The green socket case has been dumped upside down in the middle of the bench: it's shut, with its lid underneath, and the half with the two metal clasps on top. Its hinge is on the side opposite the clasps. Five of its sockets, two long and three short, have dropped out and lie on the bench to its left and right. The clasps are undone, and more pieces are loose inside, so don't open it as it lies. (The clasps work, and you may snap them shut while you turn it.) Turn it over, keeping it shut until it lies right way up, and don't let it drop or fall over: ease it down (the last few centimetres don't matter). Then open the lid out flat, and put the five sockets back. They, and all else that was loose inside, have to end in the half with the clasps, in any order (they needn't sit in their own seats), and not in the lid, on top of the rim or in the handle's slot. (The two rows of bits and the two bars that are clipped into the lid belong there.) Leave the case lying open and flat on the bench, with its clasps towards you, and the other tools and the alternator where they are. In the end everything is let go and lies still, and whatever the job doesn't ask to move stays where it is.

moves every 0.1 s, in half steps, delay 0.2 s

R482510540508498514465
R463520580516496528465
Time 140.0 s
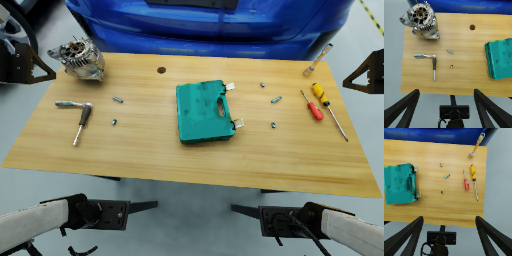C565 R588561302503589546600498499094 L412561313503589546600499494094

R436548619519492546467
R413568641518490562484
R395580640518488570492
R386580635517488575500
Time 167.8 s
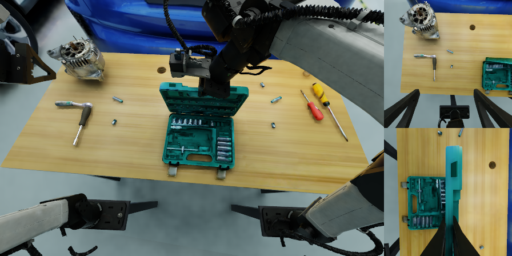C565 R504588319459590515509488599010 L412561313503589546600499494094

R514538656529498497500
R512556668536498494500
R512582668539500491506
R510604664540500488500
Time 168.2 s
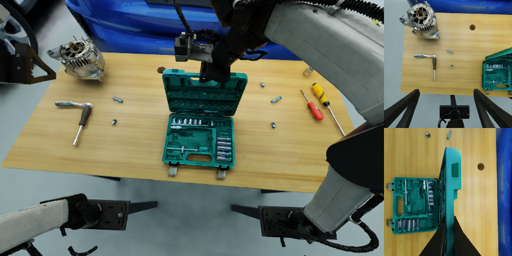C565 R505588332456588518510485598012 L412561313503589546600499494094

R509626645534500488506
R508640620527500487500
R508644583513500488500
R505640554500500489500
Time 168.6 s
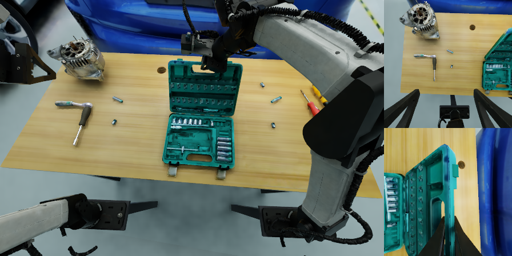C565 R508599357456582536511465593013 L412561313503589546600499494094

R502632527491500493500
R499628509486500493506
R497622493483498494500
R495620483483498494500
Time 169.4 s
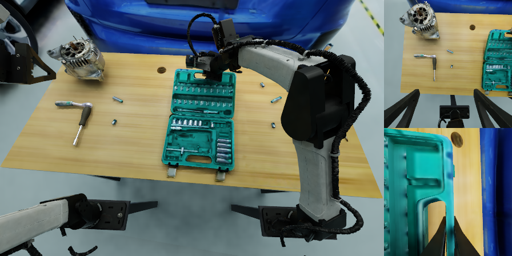C565 R511624372461581544512457590011 L412561313503589546600499494094

R492554464481496495511
R487534473486496497500
R488500466487498499500
R489468457487500499500
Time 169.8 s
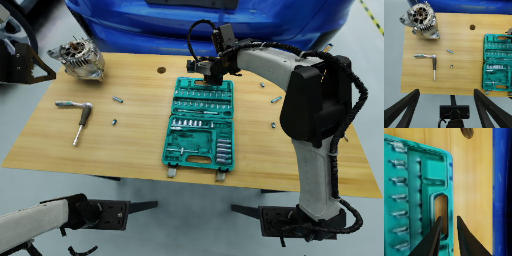C565 R512628368462584539511462592028 L412561313503589546600499494094

R509450459480518504500
R525432462474536506500
R552436468468560511500
R573444483466576512500
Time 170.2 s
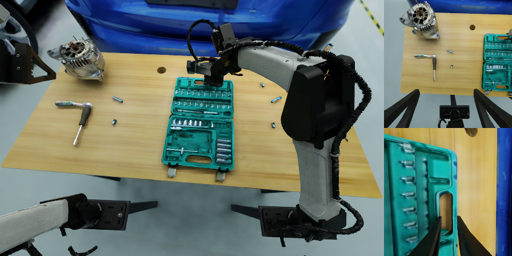C565 R513626365464587535513468594028 L412561313503589546600499494094

R591454495466588512500
R604462501466594512500
R602460502468596511500
R595454500472596511500
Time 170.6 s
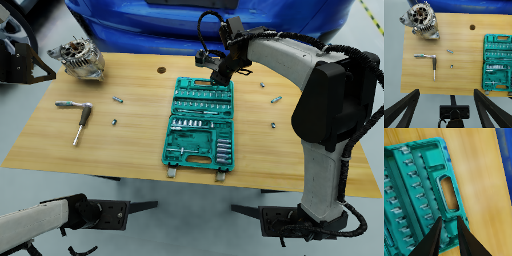C565 R522623360471591528544486589028 L412561313503589546600499494094

R589450496474596511500
R588450494476596510500
R588452493477598507500
R591456489479598506500
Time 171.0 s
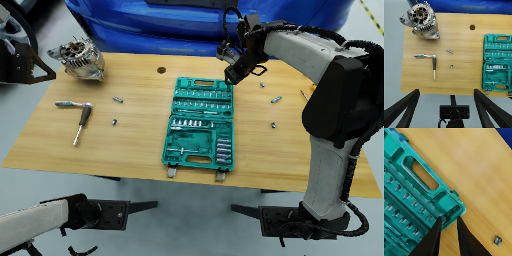C565 R538623359479595524579502561028 L412561313503589546600499494094

R591458485478598505500
R590458483480598504500
R591460480479600502500
R590460477481600501500
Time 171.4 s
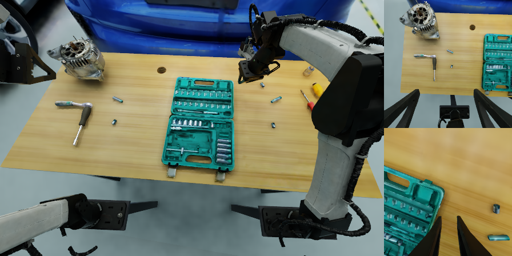C565 R551621357486597518598511519028 L412561313503589546600499494094

R589462475482600499500
R588464471482600499500
R587466469483600496500
R586468467484600493500
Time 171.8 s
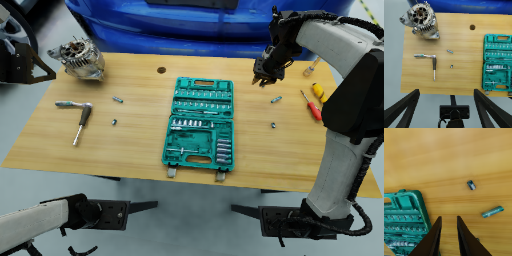C565 R562621354490599512597512478028 L412561313503589546600499494094

R584474468488598492500
R583480471491596493500
R568502466489580494500
R555526460486564493500
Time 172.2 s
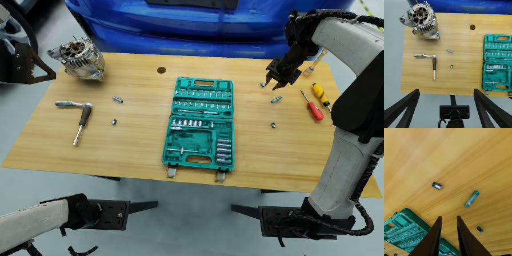C565 R574621350495600506576508435028 L412561313503589546600499494094

R534522471489542494500
R519506488495524493500
R512488504503514492500
R512488504503510492500
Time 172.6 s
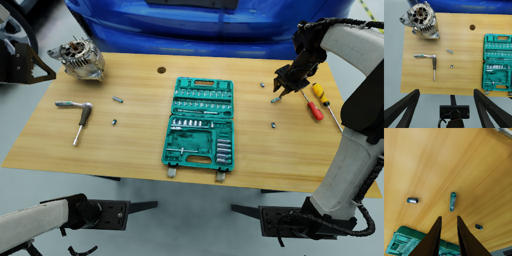C565 R583625344497600499550501413028 L412561313503589546600499494094

R512488502501508493500
R513488499501506493500
R511488500501504493500
R506488500
